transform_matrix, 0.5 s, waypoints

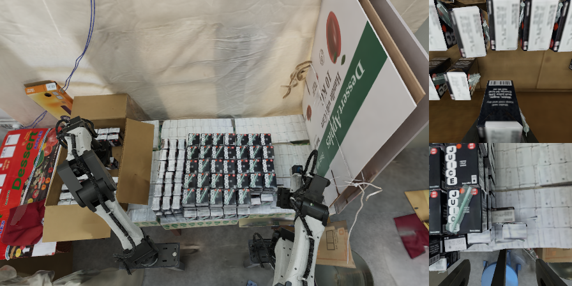R 179 -277 100, 49 1 -87, -9 -99 -6, 67. L 357 423 55, 3 -6 -100, 100 2 3, 32. Camera -81 3 967, 49 -2 -87, -4 -100 0
right matrix: 0.866 -0.088 0.492 0.179 -0.108 -0.994 0.012 -0.277 0.488 -0.064 -0.870 0.100; gripper: 0.067
left matrix: -0.023 0.999 0.026 0.357 0.998 0.024 -0.059 0.423 -0.059 0.025 -0.998 0.055; gripper: 0.032

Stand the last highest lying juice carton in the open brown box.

right matrix: 0.859 -0.077 0.507 0.178 -0.066 -0.997 -0.039 -0.292 0.508 0.000 -0.861 0.058; gripper: 0.068
left matrix: -0.024 1.000 -0.015 0.353 1.000 0.024 -0.011 0.428 -0.010 -0.016 -1.000 0.004; gripper: 0.026
